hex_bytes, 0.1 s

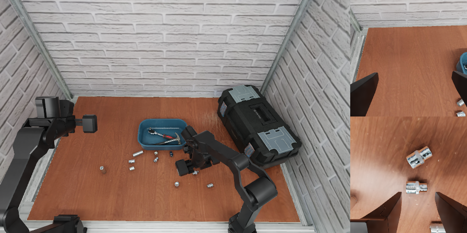R 105 840 373, 0 100 0, 94 0 33, 38. L -360 602 467, 1 64 77, 100 1 -1, 86. Camera 883, 1 78 63, 100 -1 0

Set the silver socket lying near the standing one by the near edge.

7FB80484C7FD7F07DF8DB800800800800800800000
